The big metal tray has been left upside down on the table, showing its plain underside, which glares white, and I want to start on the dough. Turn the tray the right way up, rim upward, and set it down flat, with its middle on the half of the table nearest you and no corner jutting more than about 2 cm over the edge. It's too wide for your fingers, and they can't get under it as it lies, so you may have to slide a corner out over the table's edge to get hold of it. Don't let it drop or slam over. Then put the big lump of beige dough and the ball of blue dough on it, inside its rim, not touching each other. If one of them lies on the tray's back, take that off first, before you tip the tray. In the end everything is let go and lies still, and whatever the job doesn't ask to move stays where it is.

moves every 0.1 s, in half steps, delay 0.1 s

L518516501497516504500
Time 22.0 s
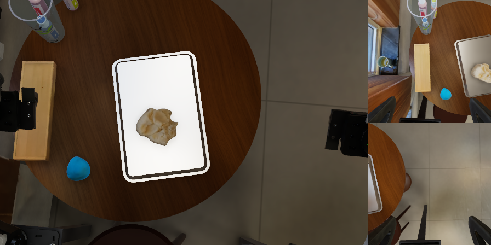C579 R577700291506589545600498491094 L423697302504588548600500492094

L534530501495530507500
L558550502492552513500
L576556507494568515500
L588562509492578515500
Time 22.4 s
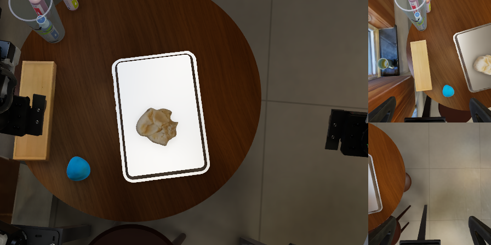C579 R577700291506589545600498491094 L427702301505590543597505478094

L591564511492582515500
L593564512492584513500
L594564510492584513500
L594564506492586513500
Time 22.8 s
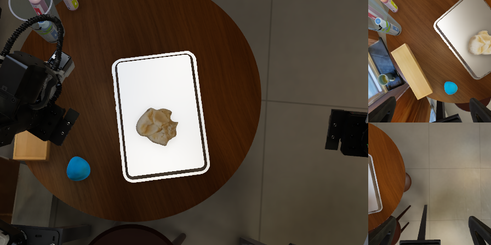C579 R577700291506589545600498491094 L439714302511594532582510443094

L594566504492586513500
L593568501492586513500
L591568501490586513500
L591568499488586512500
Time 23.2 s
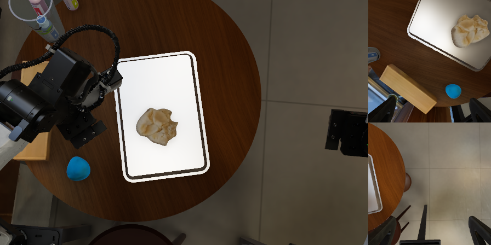C579 R577700291506589545600498491094 L453725303513597521551511415094

L591564501488586512500
L595556502490588511500
L595550502491588509500
L589550499489584508500
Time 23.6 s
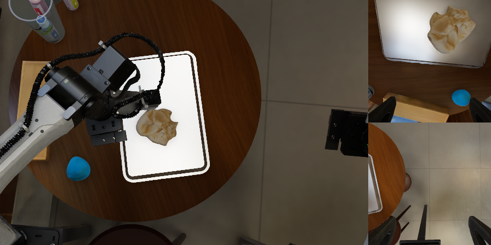C579 R577700291506589545600498491094 L467739303508599507507506400094

L581550496486580510500
L562540493489566508500
L544530486489554508500
L523516479487538506500
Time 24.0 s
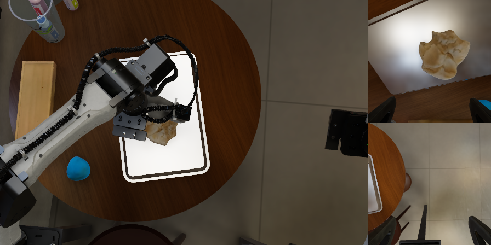C579 R577700291506589545600498491094 L478747306506600503477504403094

L513506480489528506500
L501502476487518506500
L498500475487512506500
L496500475487508504500
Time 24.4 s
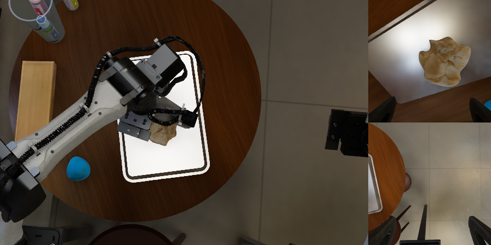C579 R577700291506589545600498491094 L481748306505600502466504406094

L496502475487506504500
L496502475487506504500
L495502477489504504500
L497502481491504505500
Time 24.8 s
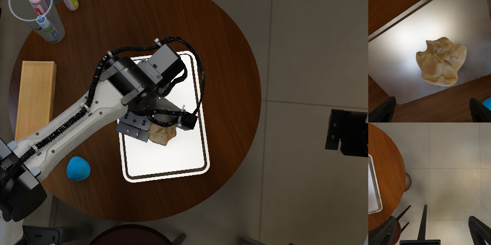C579 R577700291506589545600498491094 L481749305504600499464501407094

L496500487493502503500
L497500495
hold
hold
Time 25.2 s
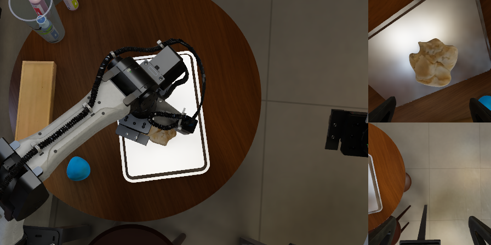C579 R577700291506589545600498491094 L481749303503600496462498407094

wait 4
L500526502502492500500
L500552500502484500500
L500576500502484500500
L505584505505486497500
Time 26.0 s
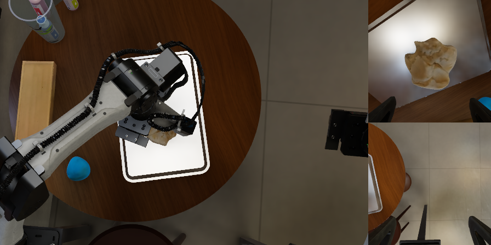C579 R577700291506589545600498491094 L480753302501600494464495407094

L514574512507490493500
L518570515509492493500
L518556515509494493500
L516542512507494493500
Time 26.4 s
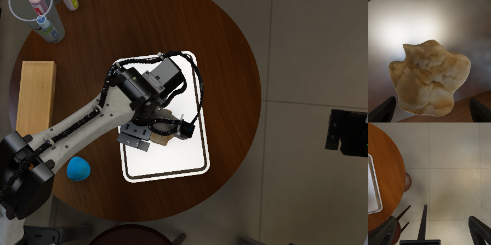C579 R577700291506589545600498491094 L479763301500600494467494406094

L513526510507496495500
L511516508507496495500
L507514505505496497500
L506514503
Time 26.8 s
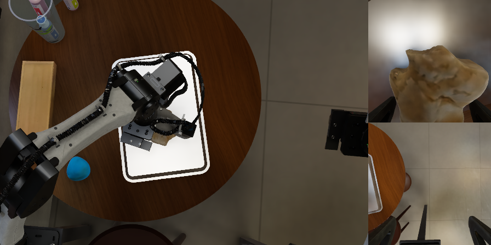C579 R577700291506589545600498491094 L480766302502600495468496405094

L504514503504496499494
L504514503504496499494
L504510503502496498489
L504504503502498498489
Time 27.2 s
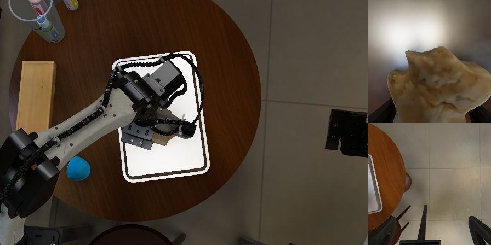C579 R577700291506589545600498491094 L480767302503600496469497405086

L504502503502500498489
L500502500502500500489
L498502498500500502489
L498500498500500502489
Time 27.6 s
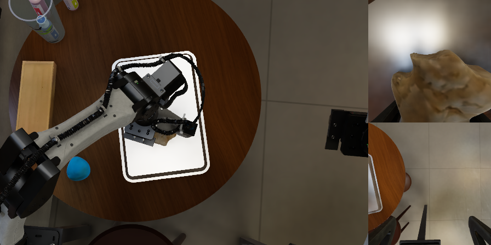C579 R577700291506589545600498491094 L481767303504600497469498405073

L498500498500500502489
L498500498500500502489
L498500500500500502494
L498500500500500502494
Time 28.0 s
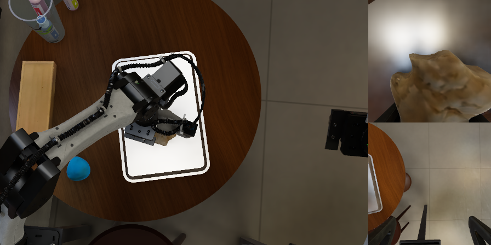C579 R577700291506589545600498491094 L481767303504600497470498405070

L498500500500500502494
L498500500500500502504
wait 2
L498460500502500500500
L500420500504500499500
L480388509
L463366521505500495500
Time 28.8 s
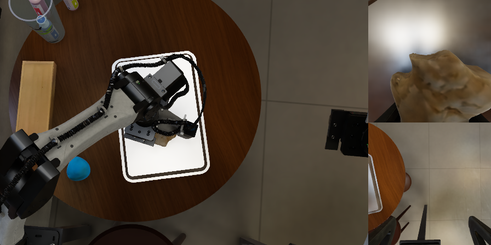C579 R577700291506589545600498491094 L481765302502600497469497405070

L416396538
L375428555503500496500
L351460565
L346486560498504500500
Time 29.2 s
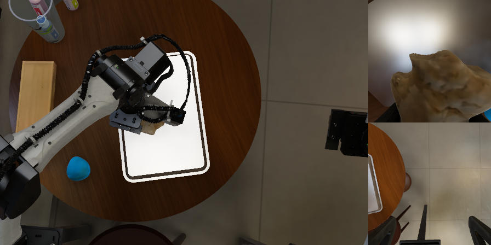C579 R577700291506589545600498491094 L471755309503600497472498404070

L356490556500510498500
L366482559505512495500
L379486557507512493500
L391492555509512491500
